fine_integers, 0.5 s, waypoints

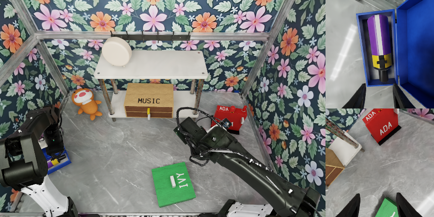R 250 -214 246, 63 -27 -73, -68 -66 -33, 54. L 276 441 85, -15 22 -97, 89 46 -3, 42. Camera -130 -44 883, 64 -1 -76, 0 -100 1
24978,-21387,24609,-25897,12845,-11399,5378,27615,44063,8489,-15155,-24672,-1584,4168

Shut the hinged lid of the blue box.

24996,-21361,24601,-25893,12844,-11398,5466,29252,46097,10558,-23019,-17033,-2101,4208
